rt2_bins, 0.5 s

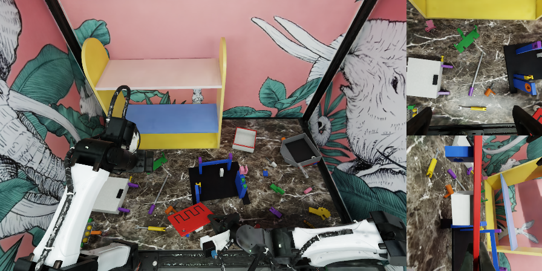R 109 11 173, 57 74 -36, 53 0 85, 5. L 252 260 288, 43 -3 -90, 0 -100 3, 93. Camera -112 36 878, 64 0 -77, -1 -100 0

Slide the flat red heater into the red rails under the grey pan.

0 161 127 171 187 155 110 255 138 117 129 119 104 120 88
